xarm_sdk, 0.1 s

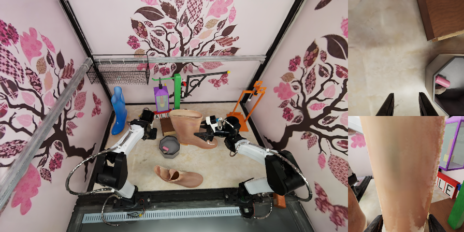R 291 -57 269, 17 99 -3, 99 -17 1, 54. L 342 214 134, 34 -5 -94, -12 -99 1, 34. Camera -137 84 911, 64 -3 -77, -4 -100 0
right.set_servo_cartesian([291.0, -57.4, 268.6, 165.2, -88.1, 95.2])
right.set_gripper_position(505)
left.set_servo_cartesian([341.7, 214.0, 134.4, 179.7, -19.9, -6.7])
left.set_gripper_position(315)

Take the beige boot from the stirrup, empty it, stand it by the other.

right.set_gripper_position(134)
left.set_servo_cartesian([315.2, 173.6, 112.2, 179.8, -21.2, -5.1])
left.set_gripper_position(317)
